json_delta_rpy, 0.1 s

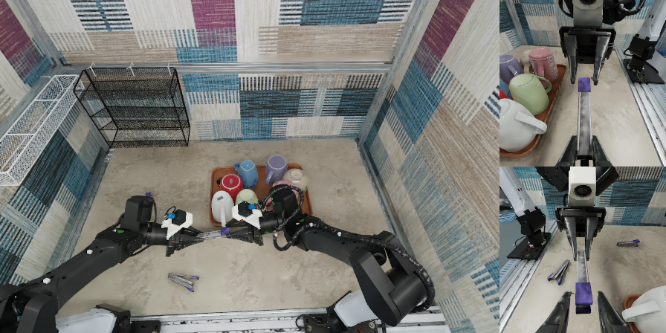R 227 -3 171, -4 97 -25, 100 4 -1, 29. L 219 88 155, 7 -93 -36, -100 -9 3, 16. Camera -123 -58 883, 64 -1 -77, -3 -100 -2

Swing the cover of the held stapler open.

{"right": {"position": {"x": 0.2, "y": 2.8, "z": -0.8}, "rotation": {"roll": -0.3, "pitch": 0.0, "yaw": 0.3}}, "left": {"grip": 0.00}}
